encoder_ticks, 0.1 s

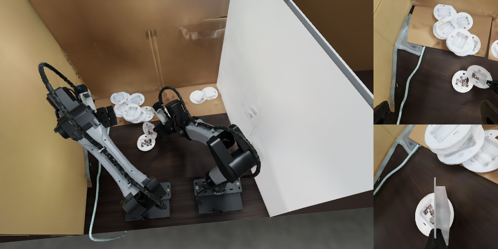R joints 31 80 36 -3 -30 8, 254 98 105, 26 73 -63, 65 -61 -45, 1. L joints 39 62 85 -80 13 21, 201 264 313, 55 15 -82, 25 -97 0, 93. Camera -182 -25 923, 48 -2 -88, -9 -100 -3
2396,2961,2462,2017,1708,2136,1,2493,2758,3012,1139,2201,2282,93

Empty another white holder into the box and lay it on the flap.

2424,2978,2499,1969,1754,2025,0,2493,2758,3012,1139,2201,2282,93
